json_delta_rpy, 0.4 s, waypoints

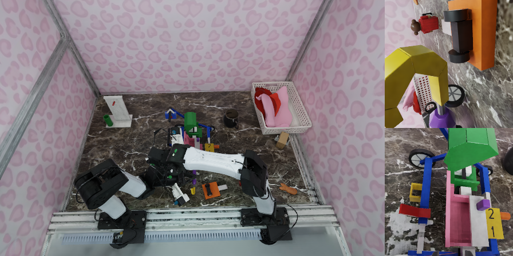R 255 35 186, 76 -18 -63, -1 -97 26, 21. L 161 3 75, 18 -92 -36, 0 36 -93, 15. Camera -178 11 986, 55 -1 -83, -2 -100 0

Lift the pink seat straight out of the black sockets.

{"right": {"position": {"x": 2.3, "y": 3.3, "z": 3.5}, "rotation": {"roll": 1.5, "pitch": -0.6, "yaw": 0.0}, "grip": 0.21}, "left": {"position": {"x": 0.1, "y": 0.0, "z": 0.0}, "grip": 0.00}}
